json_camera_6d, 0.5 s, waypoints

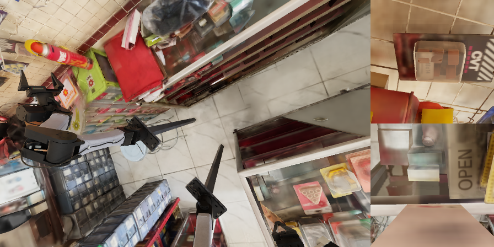R 327 369 481, 25 -8 96, 37 93 -2, 65. L -638 -211 627, -27 -96 -5, -52 19 -83, 91. Camera 669, -31 9 -95
{"right": {"position": [0.327, 0.369, 0.481], "rotation": [0.896, -0.359, -0.263, 0.367, 0.930, -0.019], "gripper": 0.065}, "left": {"position": [-0.638, -0.211, 0.627], "rotation": [-0.809, 0.200, 0.552, -0.522, 0.185, -0.832], "gripper": 0.091}}

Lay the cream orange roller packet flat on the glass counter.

{"right": {"position": [0.371, 0.357, 0.527], "rotation": [0.908, -0.377, -0.181, 0.378, 0.925, -0.030], "gripper": 0.059}, "left": {"position": [-0.649, -0.209, 0.622], "rotation": [-0.818, 0.221, 0.531, -0.488, 0.220, -0.845], "gripper": 0.092}}
